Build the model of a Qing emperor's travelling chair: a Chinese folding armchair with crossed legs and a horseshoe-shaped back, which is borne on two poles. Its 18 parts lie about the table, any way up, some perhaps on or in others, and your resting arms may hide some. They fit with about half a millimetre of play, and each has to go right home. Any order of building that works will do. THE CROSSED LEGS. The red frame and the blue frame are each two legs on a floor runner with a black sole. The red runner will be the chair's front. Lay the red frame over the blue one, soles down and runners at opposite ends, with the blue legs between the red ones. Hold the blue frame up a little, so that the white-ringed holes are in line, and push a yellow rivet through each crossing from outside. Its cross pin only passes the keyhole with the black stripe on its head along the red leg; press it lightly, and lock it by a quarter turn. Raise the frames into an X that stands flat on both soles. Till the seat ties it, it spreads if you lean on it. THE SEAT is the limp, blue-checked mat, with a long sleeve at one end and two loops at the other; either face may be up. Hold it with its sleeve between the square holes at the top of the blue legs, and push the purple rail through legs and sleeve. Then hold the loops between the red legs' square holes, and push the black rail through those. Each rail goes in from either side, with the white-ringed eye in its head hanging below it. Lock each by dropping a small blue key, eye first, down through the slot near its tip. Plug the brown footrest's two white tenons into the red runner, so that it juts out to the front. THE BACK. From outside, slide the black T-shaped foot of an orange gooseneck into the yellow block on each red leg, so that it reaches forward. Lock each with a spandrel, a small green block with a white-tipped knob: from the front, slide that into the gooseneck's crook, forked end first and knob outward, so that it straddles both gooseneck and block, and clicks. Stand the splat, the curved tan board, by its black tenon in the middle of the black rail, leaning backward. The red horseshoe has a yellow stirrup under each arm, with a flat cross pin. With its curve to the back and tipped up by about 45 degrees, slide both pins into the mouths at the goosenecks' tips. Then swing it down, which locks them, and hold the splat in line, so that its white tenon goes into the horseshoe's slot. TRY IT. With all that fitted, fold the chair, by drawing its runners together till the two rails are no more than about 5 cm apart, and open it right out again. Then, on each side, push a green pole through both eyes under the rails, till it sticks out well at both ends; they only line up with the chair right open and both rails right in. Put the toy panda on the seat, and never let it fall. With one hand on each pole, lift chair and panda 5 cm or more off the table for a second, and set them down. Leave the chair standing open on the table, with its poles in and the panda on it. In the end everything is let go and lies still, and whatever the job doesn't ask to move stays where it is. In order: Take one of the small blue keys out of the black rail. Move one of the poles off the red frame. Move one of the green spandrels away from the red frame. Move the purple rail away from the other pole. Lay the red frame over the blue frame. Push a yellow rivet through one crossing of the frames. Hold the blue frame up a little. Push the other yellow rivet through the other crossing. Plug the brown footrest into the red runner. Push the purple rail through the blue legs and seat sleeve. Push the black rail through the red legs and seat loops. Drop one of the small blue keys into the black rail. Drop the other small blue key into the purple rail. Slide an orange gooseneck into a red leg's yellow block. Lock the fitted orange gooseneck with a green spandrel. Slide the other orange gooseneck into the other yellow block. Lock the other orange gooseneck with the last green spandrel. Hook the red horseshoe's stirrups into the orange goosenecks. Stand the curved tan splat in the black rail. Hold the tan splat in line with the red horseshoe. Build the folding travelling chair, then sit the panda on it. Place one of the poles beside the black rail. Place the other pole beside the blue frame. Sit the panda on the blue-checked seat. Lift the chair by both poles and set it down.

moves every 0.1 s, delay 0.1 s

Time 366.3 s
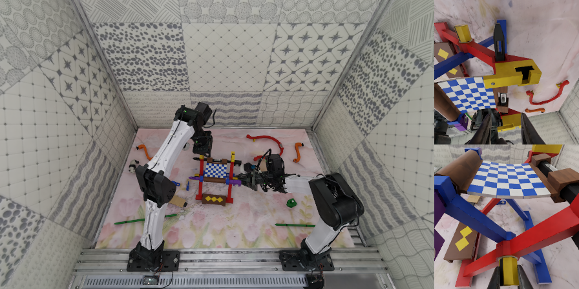C551 R522693356407534512512495599019 L490663373530595508514487598033

R500500500500500500482 L498502495
R500500500500500500482 L498502495
L498502495
L498502495
L498501495
L498501495
L498501495
L498501495
L498500496
L498500496
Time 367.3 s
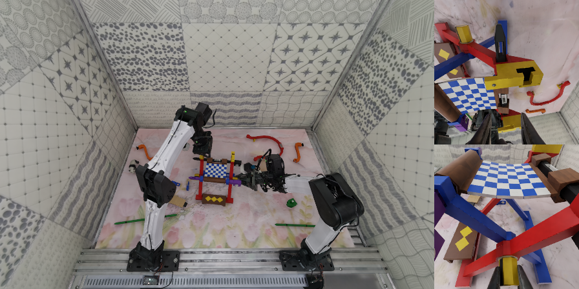C551 R522693356407534512512495599019 L490664373530595508514488598033

L498500496
L498500496
L498500496
L498500496
L498500496
R501501498499498500490 L498500496
R503502496499495500490 L498500496
R504503493498493500490 L498501496
R505504491498492500490 L498501495
R507504491498491500490 L498502495
R508504490498490501490 L498502495
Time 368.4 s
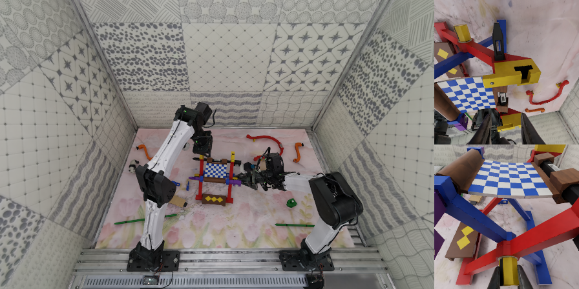C551 R522693356407535509508495600019 L491663373530595508514487598033

R508504490497489501490 L498502495
R510504490497490501490 L498502495
R510504490496490501490 L498502495
R511504489496491502490 L498502495
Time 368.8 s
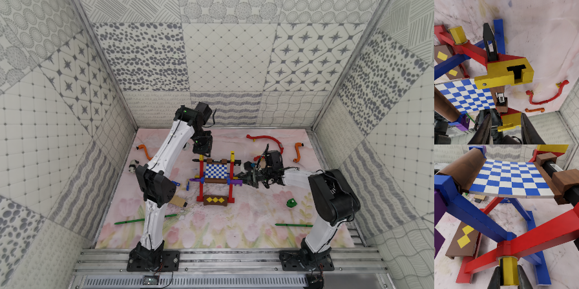C551 R523693357407535502500495600019 L491663373530595509514487598033

R509503492497493502490 L497503495
R508503494497495502490 L498503495
R507501497497497502490 L498503495
R506500499497498502490 L498503494
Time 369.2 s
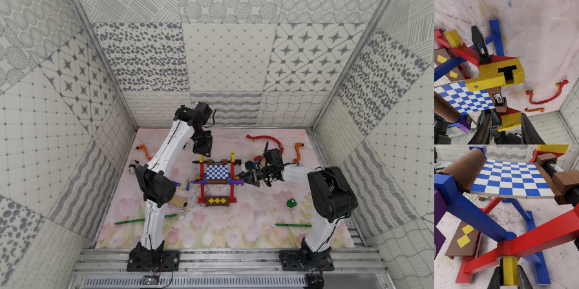C551 R524693357406535497495494600019 L491663373530595509514487598033

R506499502498499502490 L497503495
R506500501 L497503495
R506500501 L498503495
R506500500 L497503495
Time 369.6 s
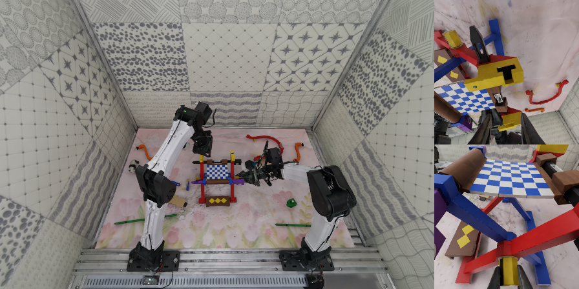C551 R524693357406535496494494600019 L491663373530595509514487598033

R506499500 L498503495
R506500500 L498503495
R506500500 L497503495
R505499500 L497503495
R504499499 L498502495
R502499499 L498501495
